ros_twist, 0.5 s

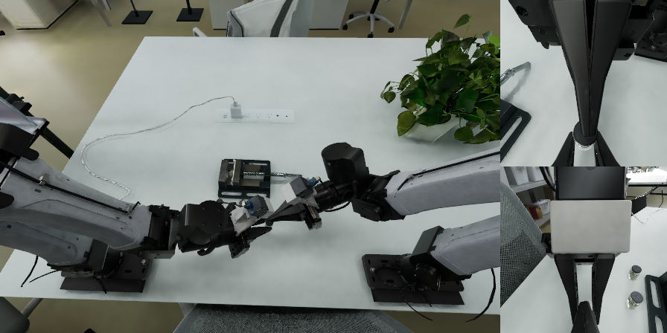R 87 -34 104, -33 90 -28, 94 34 -1, 0. L 83 -17 68, 30 -82 -48, -94 -35 1, 20. Camera -83 5 563, 56 3 -83, 3 -100 -1

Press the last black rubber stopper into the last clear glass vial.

right_twist: {linear: {x: -0.001, y: -0.001, z: -0.027}, angular: {x: 0.00, y: 0.00, z: 0.00}}
right_gripper: {position: 0.000}
left_twist: {linear: {x: 0.000, y: 0.000, z: 0.000}, angular: {x: 0.00, y: 0.00, z: 0.00}}
left_gripper: {position: 0.008}
